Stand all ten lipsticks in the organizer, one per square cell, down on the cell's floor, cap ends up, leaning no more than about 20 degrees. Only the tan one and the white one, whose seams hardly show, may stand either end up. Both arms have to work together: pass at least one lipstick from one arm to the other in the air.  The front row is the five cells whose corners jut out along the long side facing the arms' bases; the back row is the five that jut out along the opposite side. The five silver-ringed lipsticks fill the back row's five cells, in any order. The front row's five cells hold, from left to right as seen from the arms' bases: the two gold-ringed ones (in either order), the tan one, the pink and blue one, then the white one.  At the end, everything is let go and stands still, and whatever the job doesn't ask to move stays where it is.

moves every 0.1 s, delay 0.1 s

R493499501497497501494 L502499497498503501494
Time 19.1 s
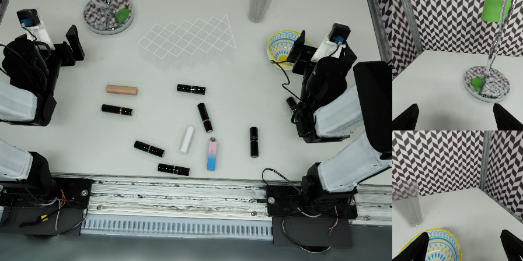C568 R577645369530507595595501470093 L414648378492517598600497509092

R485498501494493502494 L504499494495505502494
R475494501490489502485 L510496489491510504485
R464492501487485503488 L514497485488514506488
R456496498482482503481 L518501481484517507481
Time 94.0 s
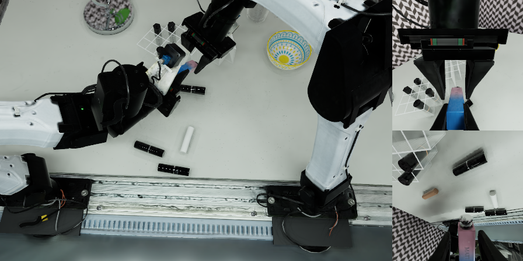C568 R497640345457588480573520435036 L494633339558531575574520435019

R536485498499498499505 L504502512491498503490
R543486494499498499505 L504507516487497505490
R539485491500497500500 L503512514486497507490
R543486486500497499500 L500515516484496509490
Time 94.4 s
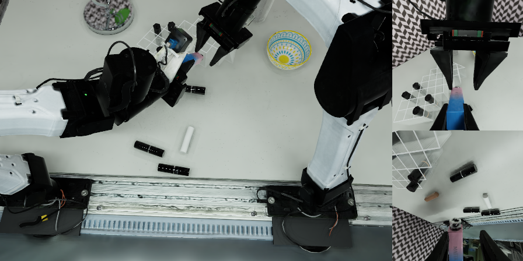C568 R507636349457588481571520433040 L497629343557535574574517435019

R545489485500496499500 L500518516482496510490
R543493486499496499500 L501518516482497509490
R542494487499496499500 L502518518479496510490
R539495487500495499500 L503520520476496511490
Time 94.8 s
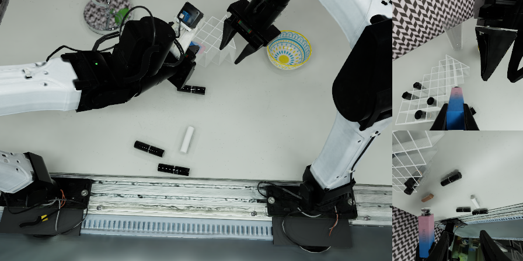C568 R520633348457588481571520432040 L499629351551548571576514436019

R527496486500495499500 L505519523473495512490
R516496487500495499500 L503521523472495513490
R507496487500496499500 L500524520471495514490
R503497488500496499500 L498526517470495515490
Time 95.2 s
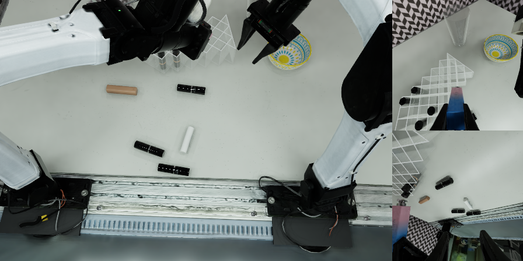C568 R528633347457588481571520433040 L505628362543565563578508438019

R503497489 L497527514470495515490
R503497489 L495527509471496515490
R502497490 L491526501475497513490
R501498493 L489529495478497512490
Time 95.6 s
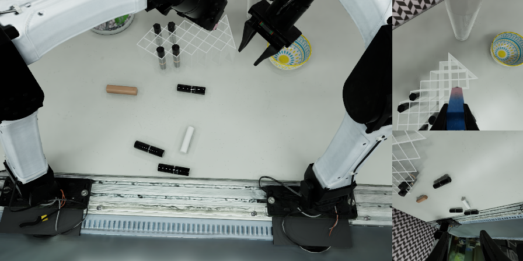C568 R529632346458588480573520434040 L509628373535580550580502440019

R500499496 L488530492481497511490
R499501499 L490528494484497510490
L491526495486497508490
L491524495488497507490
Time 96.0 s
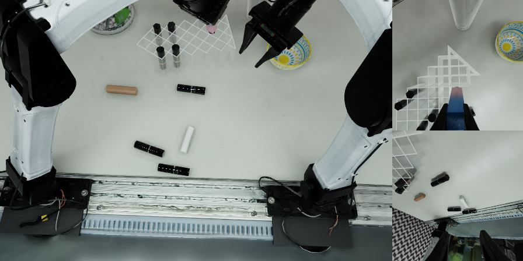C568 R529632344458589480574520435040 L509632374528587540581500441019

L491523495490497506490
L492523495492498505490
L493524495493498505490
L494522496494498504490
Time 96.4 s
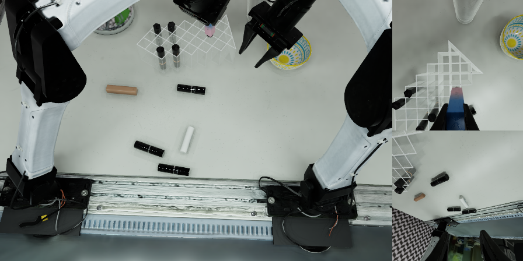C568 R529632344458589479574519435040 L509635375526590536581500442019

L494521496494498504490
L493521496494498504490
L493520496494498504490
L493520496494498504490
L494520495494498505490
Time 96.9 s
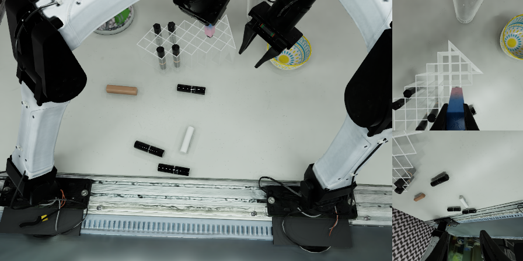C568 R529632344458589479574519435040 L509635375526590535581500442019

L494519495495498505490
L495514495496499504490
L496506496498499502490
L499499498
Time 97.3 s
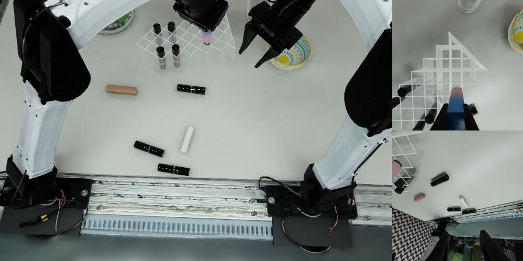C568 R529632344458589479574519435040 L508640374522592532582500443019

L500498499
L500497500
L500497500
L500497500
L500497500
L500497500
L500497500
L500497500
L500497500
L500500500
L500502500
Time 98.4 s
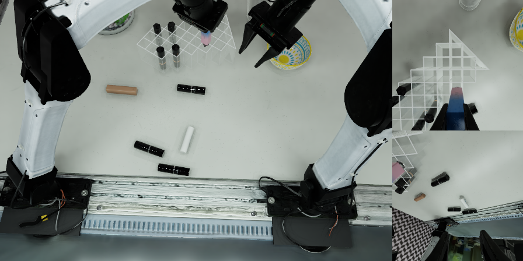C568 R529632344458589480574520435040 L507641374521593531583500444019

L500502500
L501499502
L501498502
L501500502
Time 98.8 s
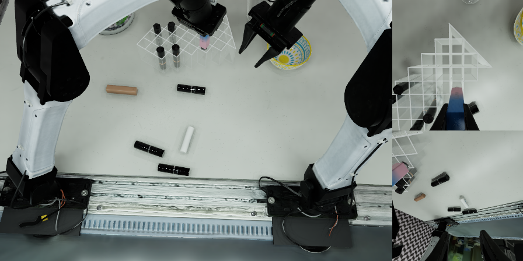C568 R529632344458589480574520435040 L506643373520593530583500444019

L502502503
L502505503
L502508503
L503508504
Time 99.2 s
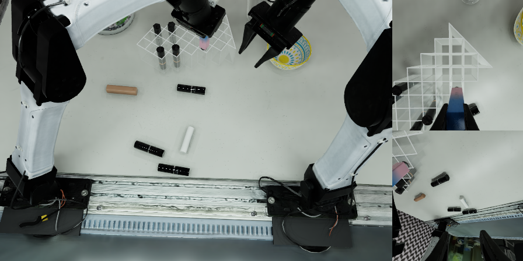C568 R529632344458589480574520435040 L506644373521593530583500444019

L503504504
L503502504
L502502503
L502502503
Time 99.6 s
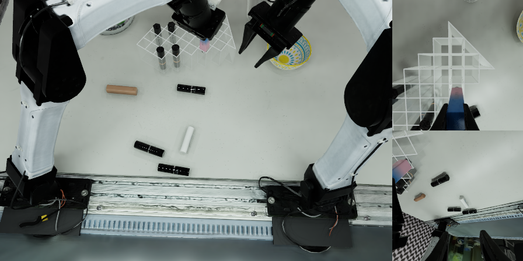C568 R529632344458589480574520435040 L506646373521593531583500444019

L502499503
L502497503
L502497503
L502497503
L502497503
L501497503
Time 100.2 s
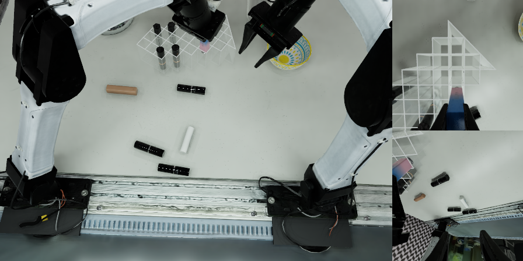C568 R529632344458589480574520435040 L507647373521593531583500444019

L501498502
L500498502
L500498501
hold
